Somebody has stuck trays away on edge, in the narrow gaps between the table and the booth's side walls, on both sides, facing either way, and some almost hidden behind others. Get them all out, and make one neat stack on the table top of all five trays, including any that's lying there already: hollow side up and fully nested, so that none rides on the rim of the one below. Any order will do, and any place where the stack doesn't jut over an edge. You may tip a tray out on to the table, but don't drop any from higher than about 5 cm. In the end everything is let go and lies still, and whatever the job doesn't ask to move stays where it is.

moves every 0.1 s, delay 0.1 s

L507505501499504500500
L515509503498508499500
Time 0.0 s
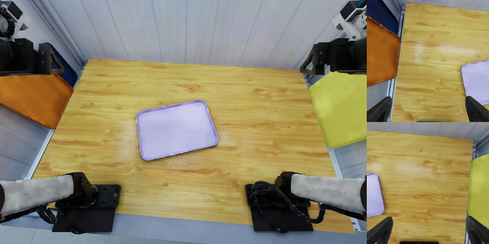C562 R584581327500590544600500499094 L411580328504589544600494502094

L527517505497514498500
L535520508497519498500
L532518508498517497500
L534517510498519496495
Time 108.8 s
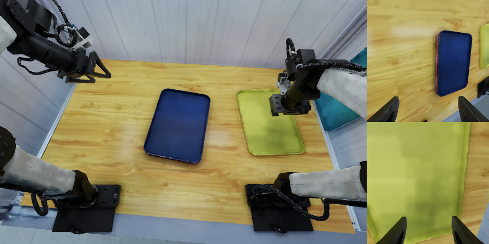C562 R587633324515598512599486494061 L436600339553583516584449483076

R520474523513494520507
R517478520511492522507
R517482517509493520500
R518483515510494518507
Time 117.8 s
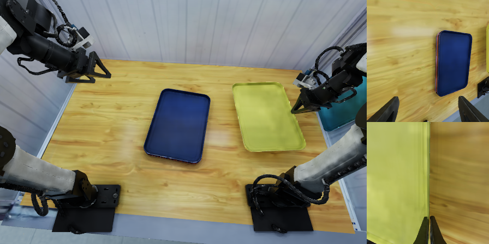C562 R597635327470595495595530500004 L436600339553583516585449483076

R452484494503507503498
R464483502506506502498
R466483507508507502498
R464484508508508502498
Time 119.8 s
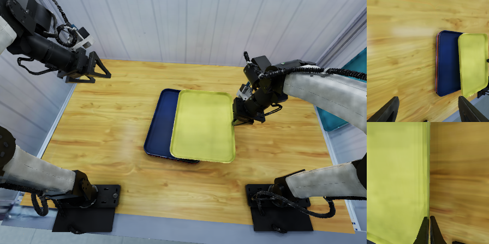C562 R540633315471595494594528482004 L436600339553583516585449483076

R454483511511507506498
R464483513511506506498
R469486517511507506498
R471489518510507505498
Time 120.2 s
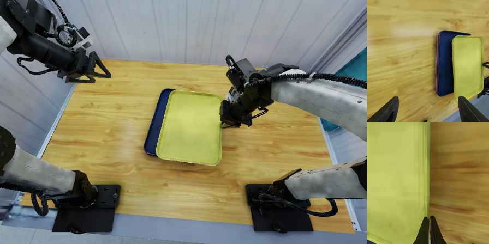C562 R530633313471596495594528480004 L436600339553583516585449483076

R469491517510505505498
R474491516510504506498
R479494518509504506498
R482496519510503505498
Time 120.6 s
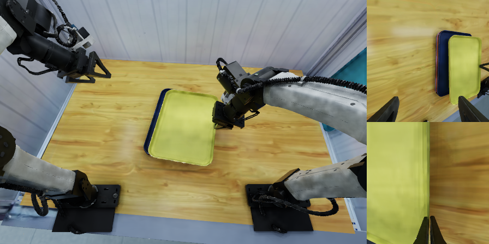C562 R524634313470595497593528477004 L436600339553583516585449483076

R482499517509502505498
R482499516509501505498
R484497516509501505498
R484496517509501505498
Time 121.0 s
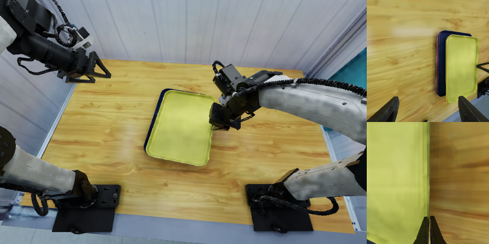C562 R522637313471596498593528476004 L436600339553583516585449483076

R483496517509500505498
R483497516509500505498
R485494516509500505498
R487492516509500506498
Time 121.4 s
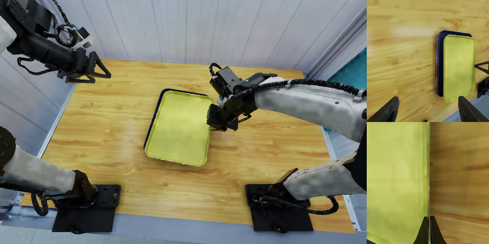C562 R521639313471596499593528477004 L436600339553583516585449483076

R488491515508500505498
R488491515508500505498
R489491515508500505498
R489491515508500505498
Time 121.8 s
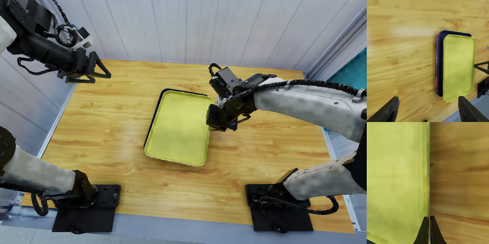C562 R520639313471596499593528477003 L436600339553583516585449483076

R490491514507500505498
R492492511506500504498
R494493508504500503498
R496494506503500502498
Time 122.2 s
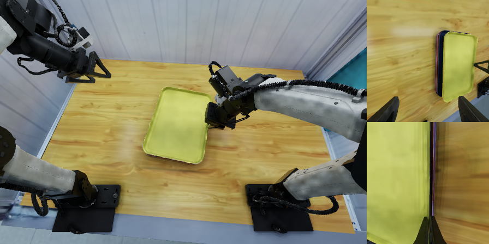C562 R519638316468595503592532478003 L436600339553583516585449483076

R497494504
R498495503
R498495502
R498495502
R498495502
R499495502
R499496502
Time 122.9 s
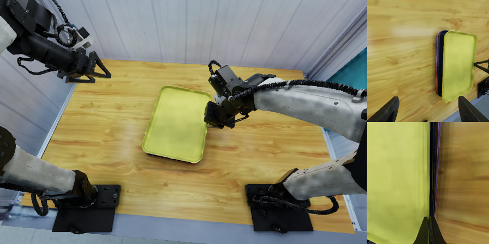C562 R518638316467594504592533478003 L436600339553583516585449483076

R499497501
R500497501
R500498500
hold
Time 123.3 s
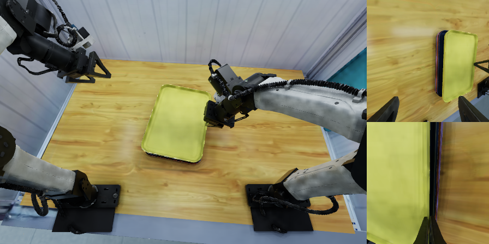C562 R518637317467594505592533478003 L436600339553583516585449483076

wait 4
R501502500
R501503500
R500507502
R500510503
R500510503
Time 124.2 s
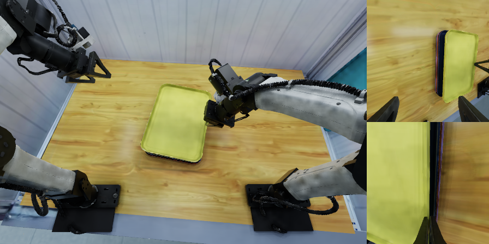C562 R518637317466594506592534479003 L436600339553583516585449483076

R501512502499500501498
R502516502
R502518500
R503520498497499499498
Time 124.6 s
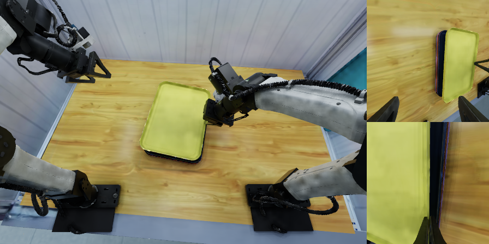C562 R516636319465593508591536480003 L436600339553583516585449483076

R504522496496499498498
R505523494495499498498
R506523493495499498498
R506522493495499498498
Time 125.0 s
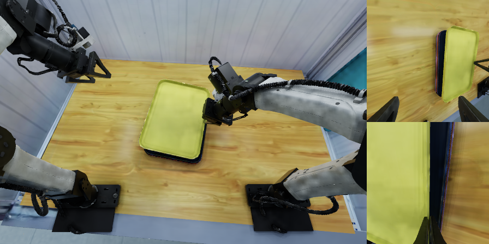C562 R516636319464593509591537480003 L436600339553583516585449483076

R506521493495499498498
R505520494495499498498
R505520494495499498498
R505517494495499498498
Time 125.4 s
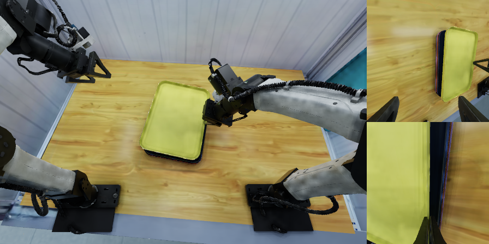C562 R516638319465593508591536480003 L436600339553583516585449483076

R504509496497500499498
R501502499
hold
hold
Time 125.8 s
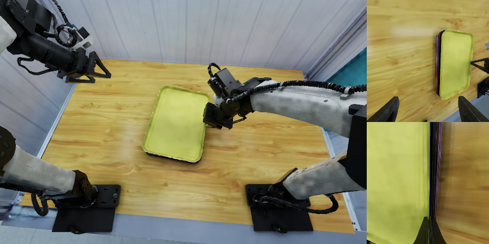C562 R518642318466594505592534479003 L436600339553583516585449483076

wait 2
R501501499
R502501499
R502501499
R503500500
R503499500
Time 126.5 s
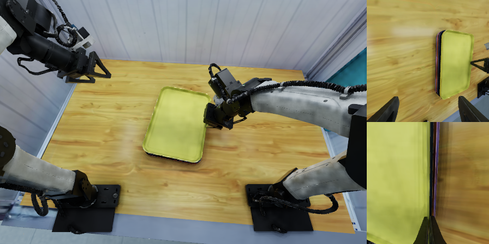C562 R518642317466594505592534479003 L436600339553583516585449483076

R504499500
R505499500
R506499501
R507499502
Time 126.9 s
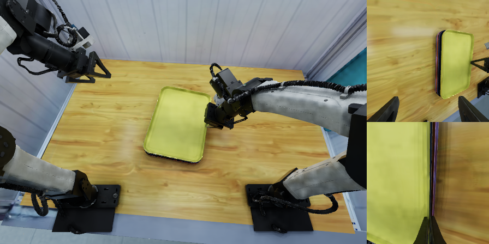C562 R519642318465594505591535479003 L436600339553583516585449483076

R508499502
R508500503499500499498
R508500503
R508501503
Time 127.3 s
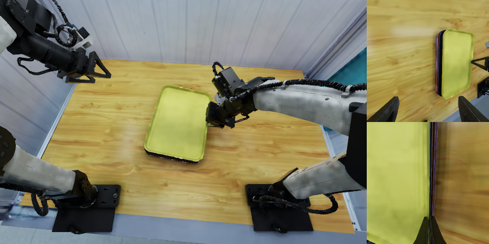C562 R520642319463593504591537480003 L436600339553583516585449483076

R508501503499501497498
R508501503499501497498
R508502502499501496498
R508502502499501496498
